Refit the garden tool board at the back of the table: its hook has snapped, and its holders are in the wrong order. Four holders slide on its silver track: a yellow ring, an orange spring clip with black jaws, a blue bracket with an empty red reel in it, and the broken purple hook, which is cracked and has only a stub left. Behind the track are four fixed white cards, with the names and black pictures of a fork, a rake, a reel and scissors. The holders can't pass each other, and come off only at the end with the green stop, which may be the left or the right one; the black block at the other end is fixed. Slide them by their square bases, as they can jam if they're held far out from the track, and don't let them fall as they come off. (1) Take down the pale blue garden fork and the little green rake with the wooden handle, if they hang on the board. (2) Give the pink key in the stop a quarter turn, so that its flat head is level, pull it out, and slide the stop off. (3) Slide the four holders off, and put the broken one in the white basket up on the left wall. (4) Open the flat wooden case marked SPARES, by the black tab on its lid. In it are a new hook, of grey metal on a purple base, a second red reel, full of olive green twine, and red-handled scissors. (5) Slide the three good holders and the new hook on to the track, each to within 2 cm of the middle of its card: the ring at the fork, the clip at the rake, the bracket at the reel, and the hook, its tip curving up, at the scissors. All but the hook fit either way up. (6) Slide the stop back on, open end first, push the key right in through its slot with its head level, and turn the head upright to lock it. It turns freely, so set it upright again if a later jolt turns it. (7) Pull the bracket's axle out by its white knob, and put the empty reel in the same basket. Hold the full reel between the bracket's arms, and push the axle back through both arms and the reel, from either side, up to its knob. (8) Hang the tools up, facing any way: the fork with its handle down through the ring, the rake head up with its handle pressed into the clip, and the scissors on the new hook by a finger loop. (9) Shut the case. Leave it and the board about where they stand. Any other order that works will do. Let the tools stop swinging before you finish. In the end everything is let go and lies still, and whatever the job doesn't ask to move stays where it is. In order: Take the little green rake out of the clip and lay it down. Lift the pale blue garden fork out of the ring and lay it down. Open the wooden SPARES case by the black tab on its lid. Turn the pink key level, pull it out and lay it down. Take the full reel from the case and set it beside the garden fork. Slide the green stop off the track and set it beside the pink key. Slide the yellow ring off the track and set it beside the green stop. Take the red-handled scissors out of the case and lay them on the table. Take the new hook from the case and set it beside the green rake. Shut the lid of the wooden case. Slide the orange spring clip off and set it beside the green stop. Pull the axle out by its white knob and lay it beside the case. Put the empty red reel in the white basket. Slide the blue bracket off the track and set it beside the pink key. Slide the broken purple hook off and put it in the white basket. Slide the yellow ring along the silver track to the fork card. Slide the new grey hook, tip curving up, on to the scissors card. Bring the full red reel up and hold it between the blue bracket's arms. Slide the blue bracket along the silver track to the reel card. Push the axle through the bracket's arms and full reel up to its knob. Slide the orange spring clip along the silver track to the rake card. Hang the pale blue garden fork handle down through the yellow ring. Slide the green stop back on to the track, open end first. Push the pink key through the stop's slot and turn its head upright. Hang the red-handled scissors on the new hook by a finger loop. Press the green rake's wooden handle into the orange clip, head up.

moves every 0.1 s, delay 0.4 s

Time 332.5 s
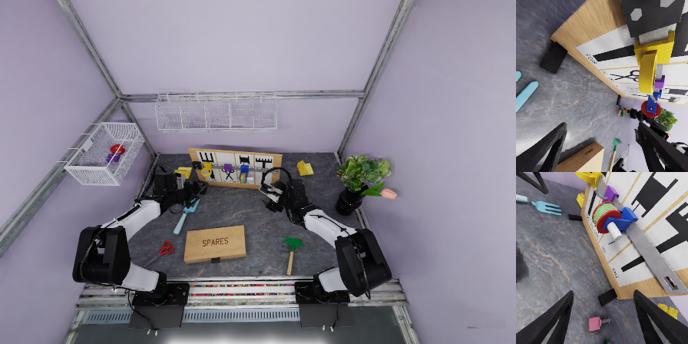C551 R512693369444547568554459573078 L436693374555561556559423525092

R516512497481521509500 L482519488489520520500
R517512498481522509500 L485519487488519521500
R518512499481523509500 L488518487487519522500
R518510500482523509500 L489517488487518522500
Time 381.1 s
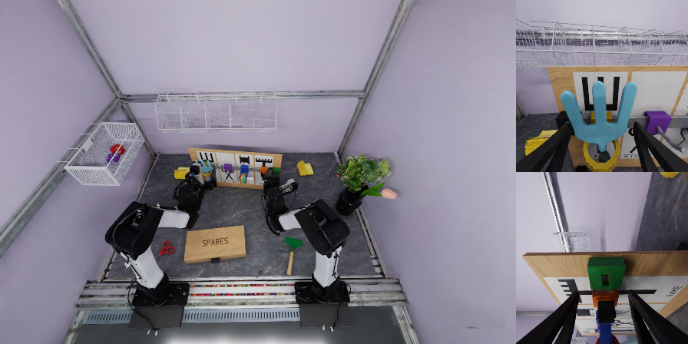C551 R507675393496505600497600495064 L438675398509492599600499491080

R502503492 L495501468500500500500
R499503484 L495497461
R498503480 L495494463502500500500
R495499470499499498500 L490498467496502503500
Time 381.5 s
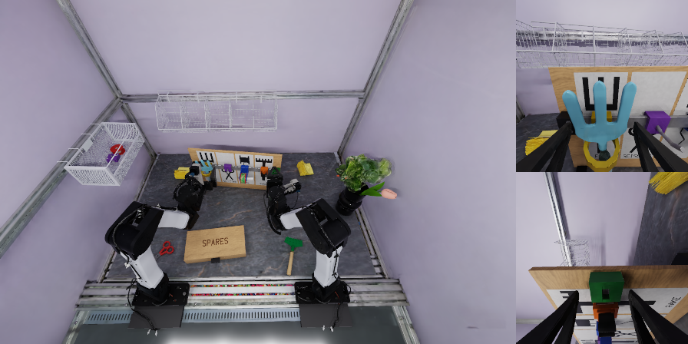C551 R512675395503505600496600495064 L437676397509492599600499491080

R494493463499498496500 L484504471489503506500
R496495467495497491500 L482511470483505509494
R499502477491497485500 L481523472477507512494
R501511485486497480500 L484538471471509514488
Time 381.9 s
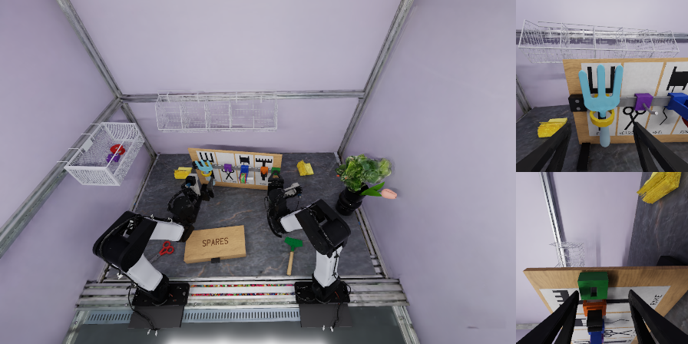C551 R513679392505509599498600491064 L436677385510494599600499490080

R500520485483497476500 L486547470467511515488
R499524484481496475500 L487551467466512515488
R499524483481495474500 L486551465466512515492
R500522484482495475500 L487545464467512514495
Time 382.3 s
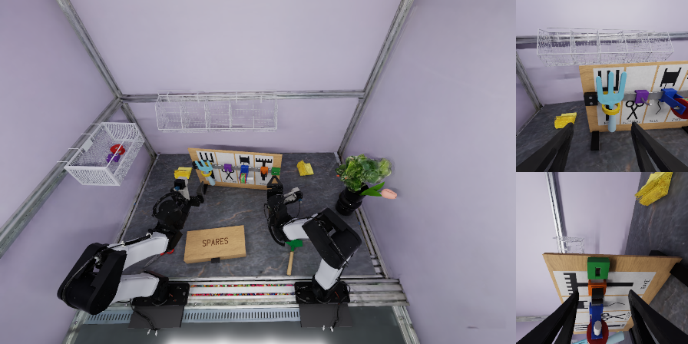C551 R512678383504512599505599487064 L428672375511501599599504488072

R499519485483495475500 L488536464468513512500
R498516486483495476500 L488530463470513511500
R499514486483496476500 L487529461470513511500
R500513485483496476500 L487530458470513511500
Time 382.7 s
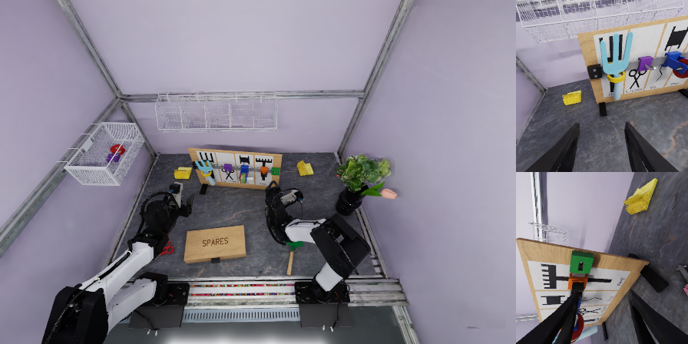C551 R512686379506529596527592471064 L420682365515529594597513480057

R502513484483496476500 L488528457471513510500
R503514483483496476500 L487525457472513510500
R504514483483496476500 L487523456472513509500
R504515483483496475500 L486522457472513509500
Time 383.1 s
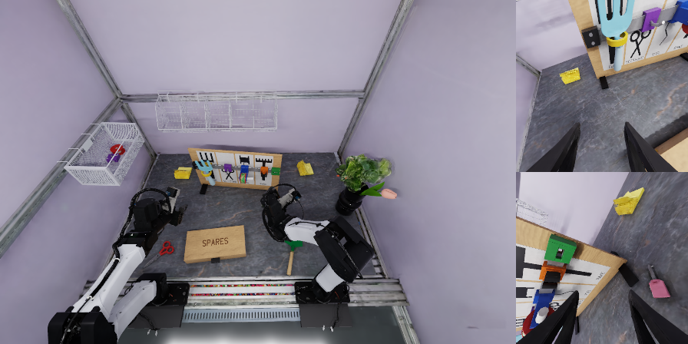C551 R511694375510543590548577458064 L413688356516555582594518470056

R504517483483496475500 L487521456472513509500
R505520482482496474500 L487520456473513508500
R507520481482496474500 L485519455473512509500
R507518481482496474500 L482518455473511509500
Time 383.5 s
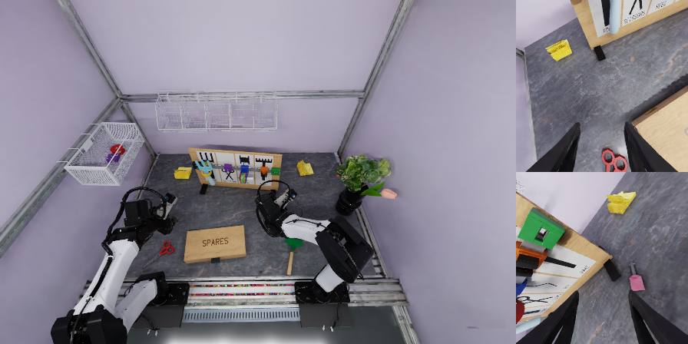C551 R512699372516553583562561450064 L406694346514573567590519460056

R507516482482496474500 L481517455473511510500
R509517484483497475500 L480515456473511510500
R510517487485497476500 L481513458475510510500
R511512489489498481500 L486508467480508507500
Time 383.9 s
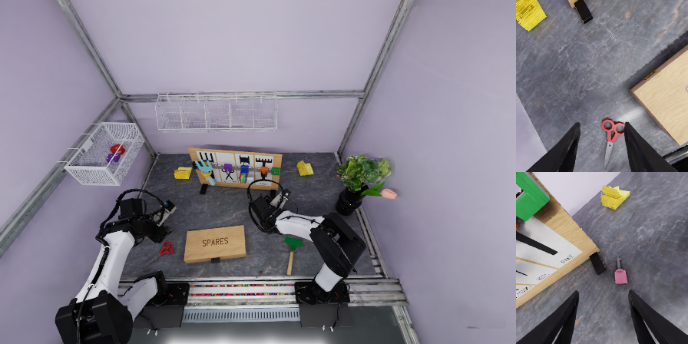C551 R512706366526563573576534444064 L399700333511590543583515446056

R511509496493498487500 L488507471483507506500
R509505501497498492500 L490508475485506504500
R508504505498499495500 L490509477486504504500
R507505506499499496500 L492509478487504503500
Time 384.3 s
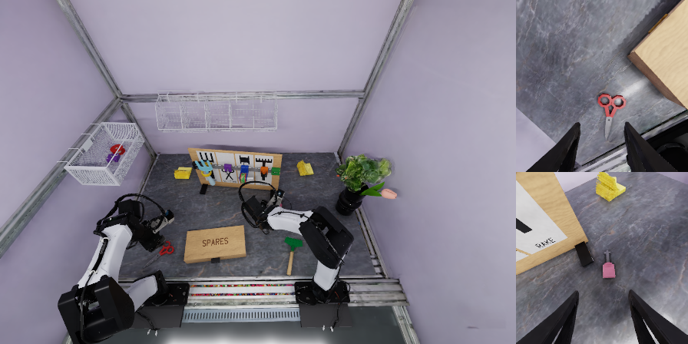C551 R514713363537567564582509443064 L392705323504598521577511437056

R507504504499500497500 L497510480489503501500
R504502502 L500512482490502499500
R503502499 L502513485492501498500
R503502498 L502512488493500498500
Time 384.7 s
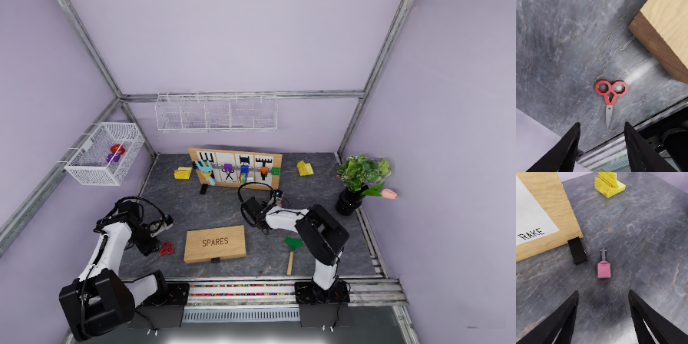C551 R516716362540567562583501445064 L388706319498599511573509432056

R503502498 L502512490494500498500
R503502498499500497500 L502510491495500498500
R503502498 L503508491495500498500
R503501498 L503505491495500498500
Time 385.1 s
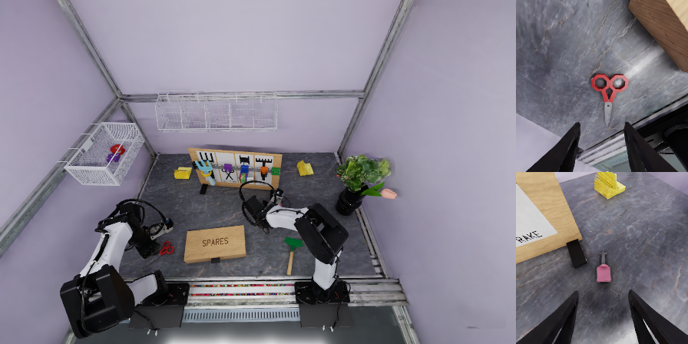C551 R516716364541567562583501445064 L387709316496600506571507430056

R503500498 L503503490495500498500
R502499498 L504503490495500497500
R502499499 L504503489495500497500
L504503489495500497500
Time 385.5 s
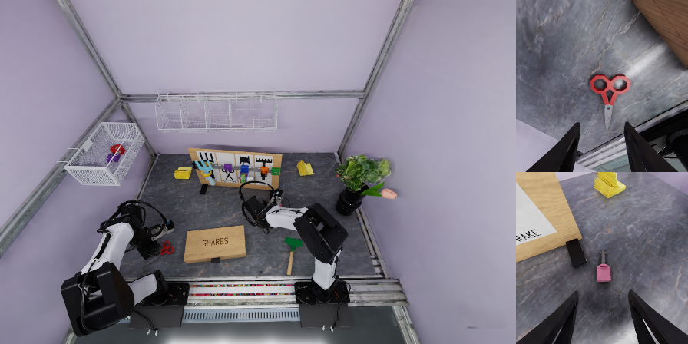C551 R517717364541567562583500445064 L387711316495600506571507430056

L504503490495500497500
L504502492496500498500
L503501494497500498500
L502500496
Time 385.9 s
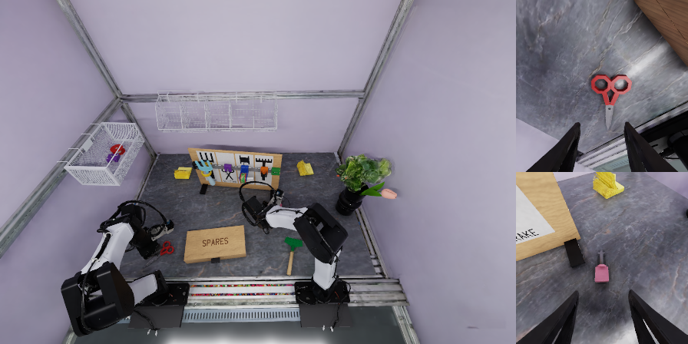C551 R517717363542567562583498445064 L386711316495600506571507430056

L502500498
hold
hold
hold
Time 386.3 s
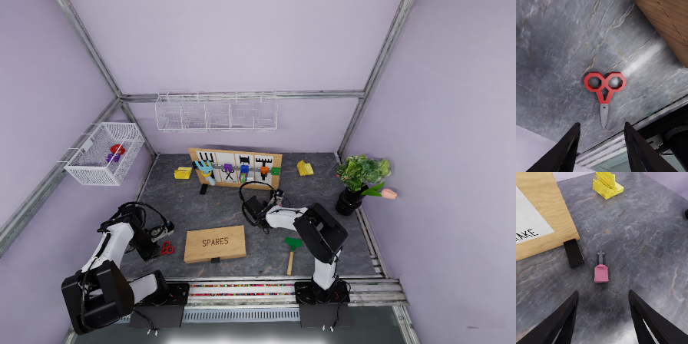C551 R517717363542566561583498445064 L387712314497600502571504430056

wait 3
R503505505 L500508501
R505510510 L500515501
R506513513 L500519502
R503511511 L499513505
R500510510500498502500 L497509508504501502500
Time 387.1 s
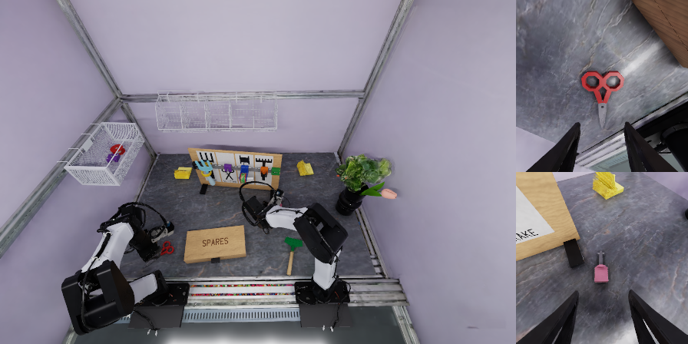C551 R518717363542566562583498445064 L387712314498600501571503430056

R499508509500498502500 L496508509504501502500
R499510509500498503500 L497510507503501502500
R499511508499498503500 L498510506
R498511508499498503500 L498509506503501502500
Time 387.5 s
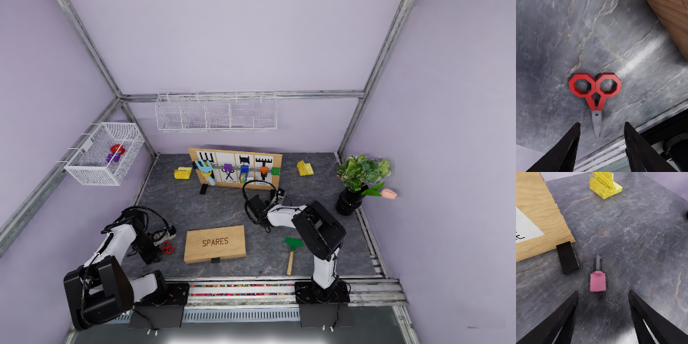C551 R520719366544566561583497444064 L388717312499600499571500430056

R498511508499498503500 L497508506503500502500
R498510507499498503500 L497507506
R497508505499498503500 L497505506
R496506504499499503500 L497502506
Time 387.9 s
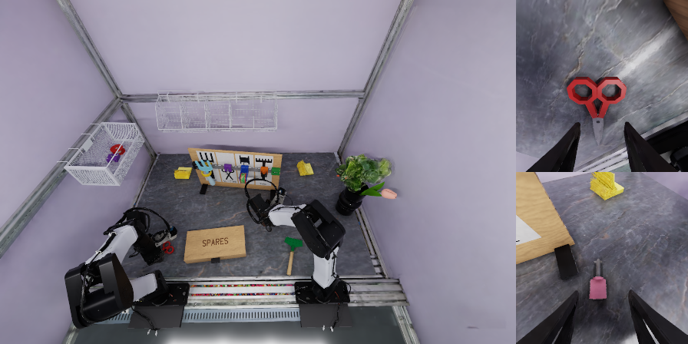C551 R522721368544565562583497444064 L388721312498600500571501429056

R495505503499499503494 L497501505502500501494
R495505502499499503494 L498500504501500501494
R495505502500499503488 L498500504501500501488
R495504502500499503488 L498500504501500501488
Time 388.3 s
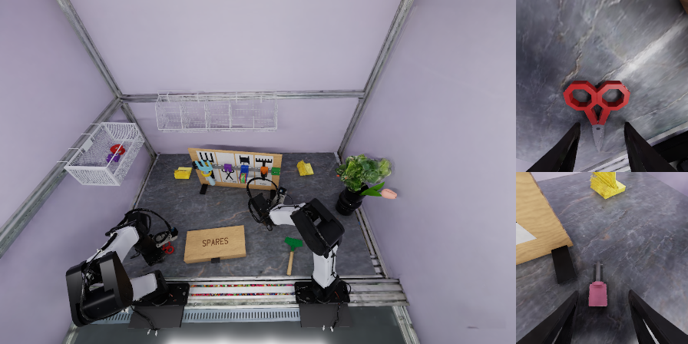C551 R522722370543565562583497445064 L388723313498600501571502429056

R496504502500499502488 L498500504501500501488
R497503501499499502488 L498499503501500501488
R498501501500500501488 L498499502501500501488
R499500501500500501488 L499499501501500501488
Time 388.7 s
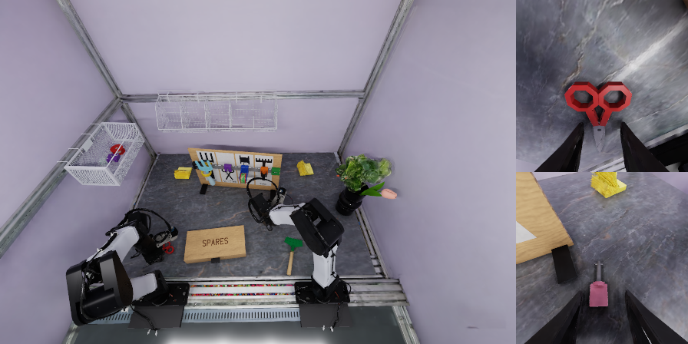C551 R522722370543566562584497445051 L388723313498600501571502429044

R500499501500500500488 L499499501500500501488
R500499501500500500488 L499499501500500501488
R500499501500500500488 L499499500500500501490
R500499500500500500488 L498499500500500501491
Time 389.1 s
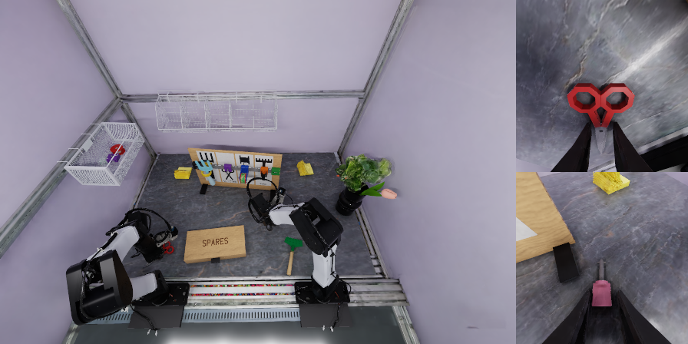C551 R521723370541567562584498446033 L388723314498600502571503429026

R500499500500500500494 L498499500500500501494
R500499500500500500494 L499499500500500501494
R500499500500500500494 L499499500500500500504
R500499500500500500504
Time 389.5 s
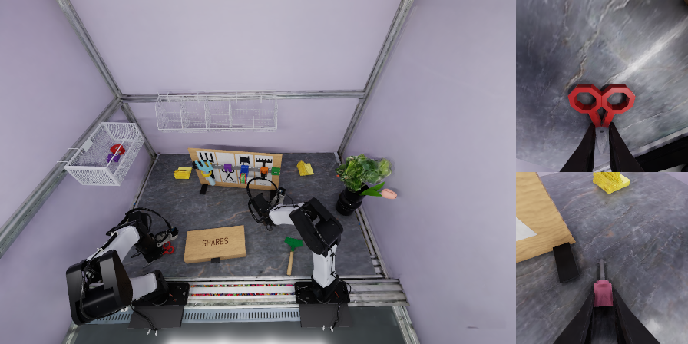C551 R521723370541567562584498446023 L388723314498600502570503429017

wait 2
R500489500 L500487501
R500479500 L500475501
R497459499502497500500 L502459504503500500500
R494440500504494500500 L506450504504499498500
R490434499507489500500 L514463507507498495500
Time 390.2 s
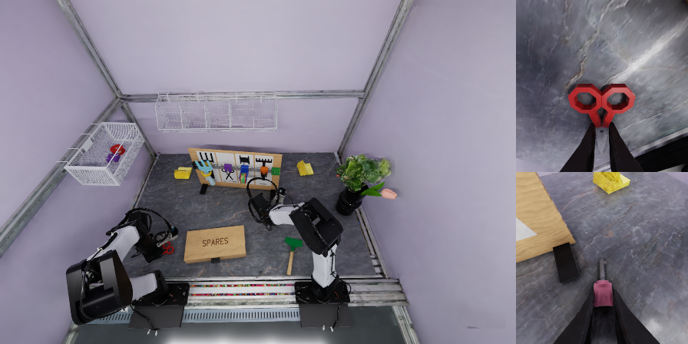C551 R521723370541567562584498446023 L388723314497600502570503429017

R487439497507485498500 L521478511510497492500
R488456494505485497500 L524493511510497491500
R486462492504483495500 L525496517513496490500
R486463492505482495500 L525497523516496490500
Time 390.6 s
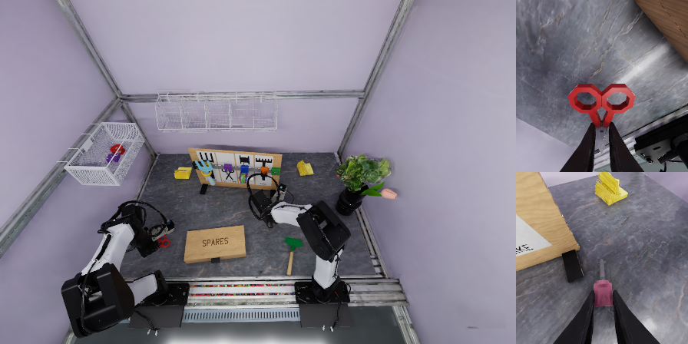C551 R521713370539566564585499448023 L386710318494599509570511430017

R487465492505484496500 L522498523516496490500
R485461495506483497500 L523496529519495490500
R484457499507482498500 L525494534523495489500
R486466501506485499500 L521496529519496491500
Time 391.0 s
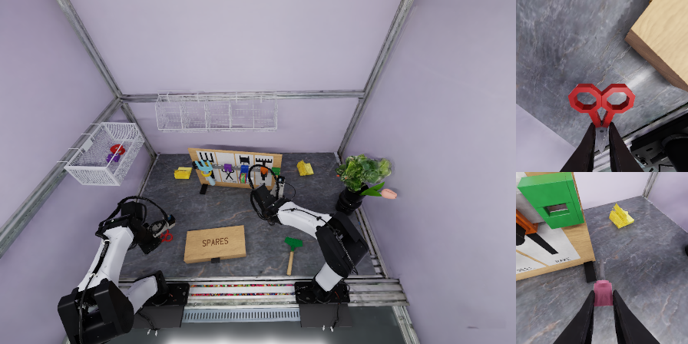C551 R518698370531561573592501461023 L392705321498598520572515432017

R489474509506490500500 L521493532521495490500
R492483516505494501500 L523491537523495490500
R493487515504496502500 L529490542527495489500
R493488512504498503500 L531486546529495488500
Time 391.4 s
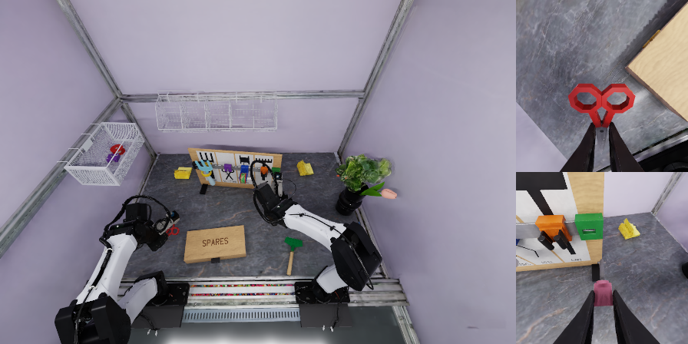C551 R516688368521557579597498475023 L398705328504593536575521437017

R493489507504498503500 L532483547530493488500
R493489506504498503500 L532480548530492489500
R493490505504499504500 L523480540526492491500
R493490505504499504500 L523479539525491491500
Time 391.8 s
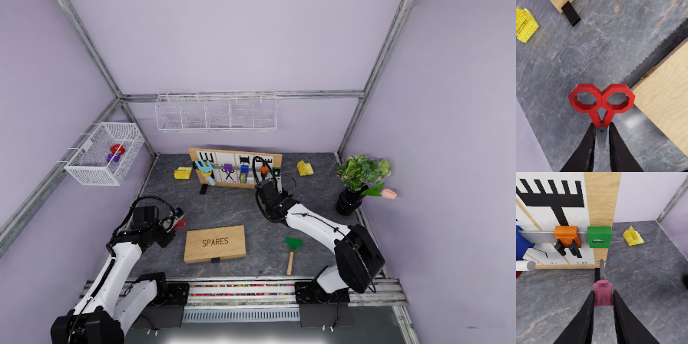C551 R515686370517556581598496482023 L406705336509584553578527443017

R495491505503499503500 L525479539525490491500
R496493503502500503500 L528481536524492492500
R498496502 L529479537525491491500
L529476538527490490500
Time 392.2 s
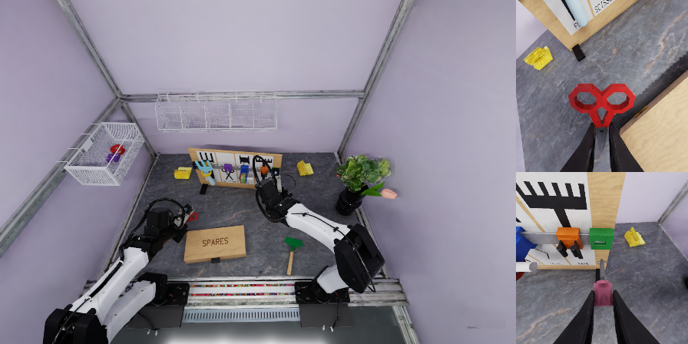C551 R515685370516555582598497483023 L417704345514571569581532451017

L528472537527490489500
L530469536529491488500
L530467537530491487500
L528468533528491488500
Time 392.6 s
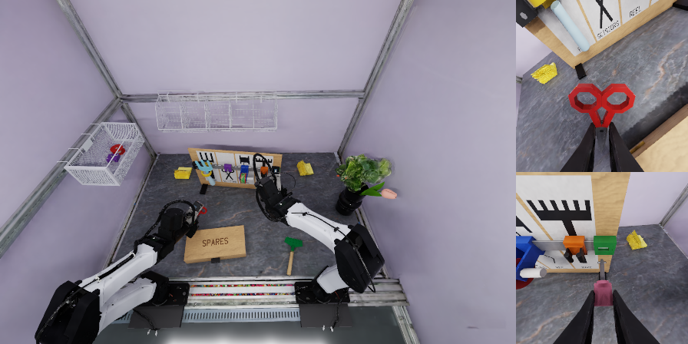C551 R513683372514554583599500483023 L428704353515559579583535457017

L529465532529492487500
L531458534531492486500
L531456534530492485500
L532455534531493485500
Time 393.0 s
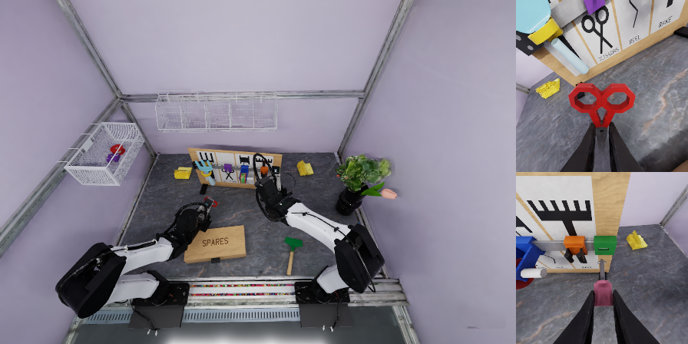C551 R513683372514554583599500483023 L439705361514545588586539467017

L530455531530493485500
L526461527527494487500
L516463524521495490500
L506465523516496492500
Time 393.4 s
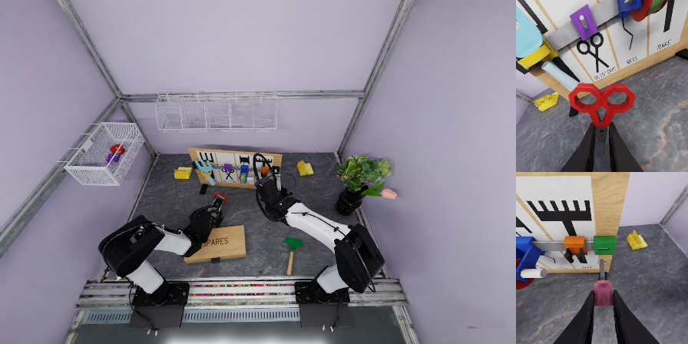C551 R513683372514554583599500483023 L450704369513528595589539477017

L501470521512497494500
L498481514508498496500
L497489512505499498500
L498492510504500498500
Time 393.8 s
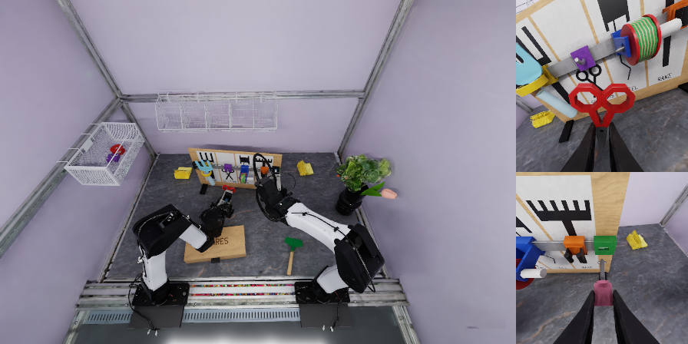C551 R513683372514554583599500483023 L459698378511508599593535487017

L499492512504500498500
L501495510503500499500
L502497509
L502497509
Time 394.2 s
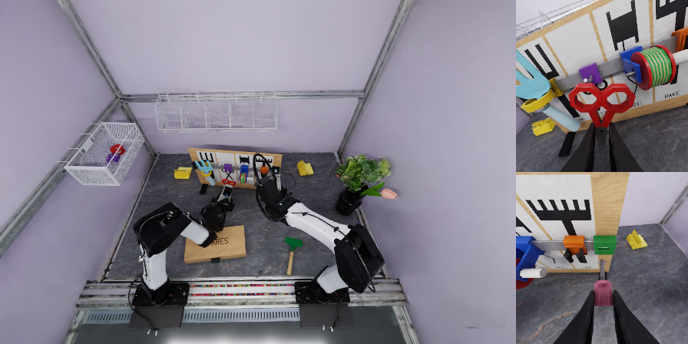C551 R513683372514554583599500483023 L460692383508502600594532491017

L501496510
L501497510
L501498507
L501499505
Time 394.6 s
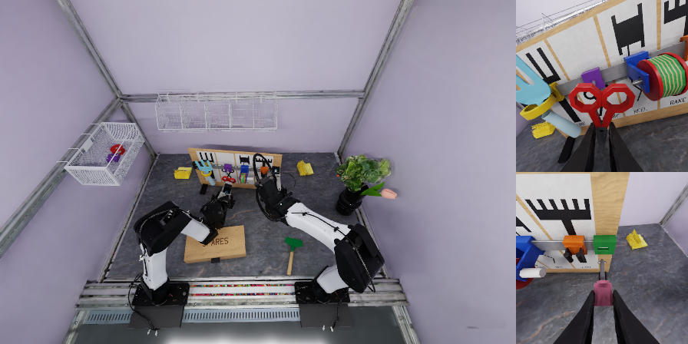C551 R513683372514554583599500483023 L460691385507501600595531493017

L501499503
L501498503
L500498503
L500498503503501499500
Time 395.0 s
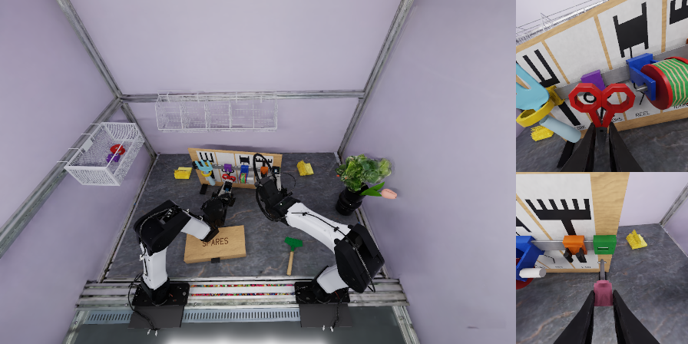C551 R513683372514554583599500483023 L460690387507501600595531493017

L500497503503501499500
L501494502503501499500
L501493501503501498500
L501495500
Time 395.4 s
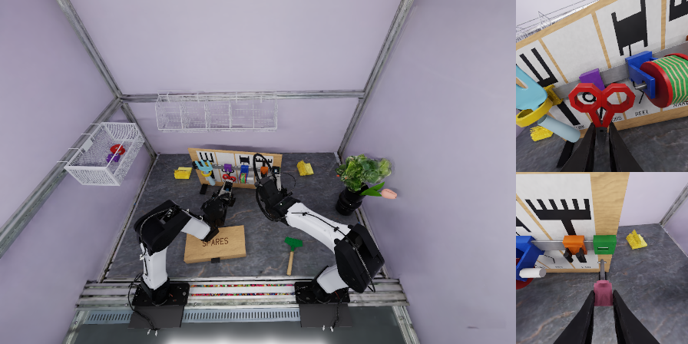C551 R513683372514554583599500483023 L460691388507502600594532492017

L500497500
hold
hold
L499502500
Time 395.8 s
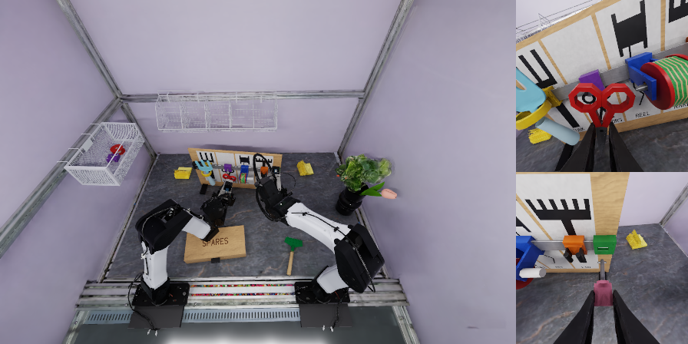C551 R513683372514554583599500483023 L460690388508500600595532492017

hold
L500502500
L500502499
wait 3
R501501503
R502501505500501499500
R503501507
R502500508 L500502499
R501499508
R499498509
